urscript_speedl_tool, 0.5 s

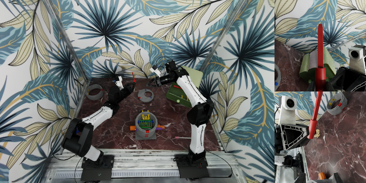R 90 599 525, -91 42 -2, 31 69 65, 35. L -14 603 530, 63 3 78, 38 -88 -27, 13. Camera 890, 1 79 61, 100 -2 0

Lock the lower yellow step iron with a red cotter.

speedl(in_tool([-0.107, 0.021, 0.013, -0.13, -0.46, -1.15]), a=5) # right
rq_move(151) # right
speedl(in_tool([0.027, -0.021, -0.140, 0.05, -0.65, 0.93]), a=5) # left
rq_move(255) # left
